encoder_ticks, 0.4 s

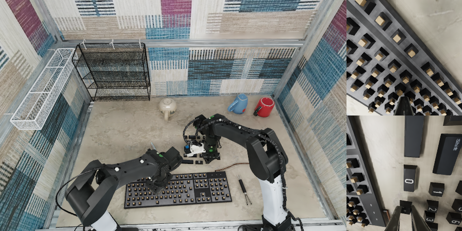R joints 31 121 91 -67 -6 -56, 307 -102 31, -18 2 -98, 98 -6 -18, 15. L joints -46 94 54 -51 0 -93, 182 119 29, -3 1 -100, 74 -68 -3, 0. Camera -117 55 899, 63 0 -78, -2 -100 -2
2395,3429,3084,1282,1984,1413,15,1530,3118,2662,1466,2045,992,0

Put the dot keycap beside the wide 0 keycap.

2393,3442,3076,1303,1995,1402,0,1529,3138,2638,1524,2043,994,0
